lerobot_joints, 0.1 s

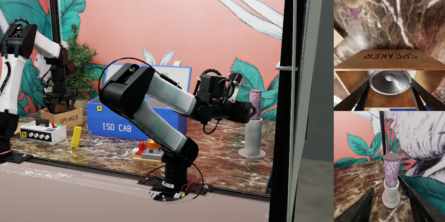R joints -29 41 13 20 -4 0, 271 -438 173, 89 -42 -18, -43 -90 0, 70. L joints 0 113 87 -62 0 -64, 374 327 55, 0 0 -100, 92 -38 0, 80. Camera -973 -642 518, 90 34 -27, 35 -94 0
{"right_j1.pos": -29.0, "right_j2.pos": 41.0, "right_j3.pos": 13.1, "right_j4.pos": 20.5, "right_j5.pos": -3.5, "right_j6.pos": 0.0, "right_grip.pos": 75, "left_j1.pos": -0.3, "left_j2.pos": 113.5, "left_j3.pos": 87.1, "left_j4.pos": -62.4, "left_j5.pos": 0.3, "left_j6.pos": -64.5, "left_grip.pos": 86}

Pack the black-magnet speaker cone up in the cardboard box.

{"right_j1.pos": -29.0, "right_j2.pos": 41.0, "right_j3.pos": 13.1, "right_j4.pos": 20.5, "right_j5.pos": -3.5, "right_j6.pos": 0.0, "right_grip.pos": 75, "left_j1.pos": -0.5, "left_j2.pos": 113.8, "left_j3.pos": 86.5, "left_j4.pos": -61.4, "left_j5.pos": 0.1, "left_j6.pos": -64.8, "left_grip.pos": 42}
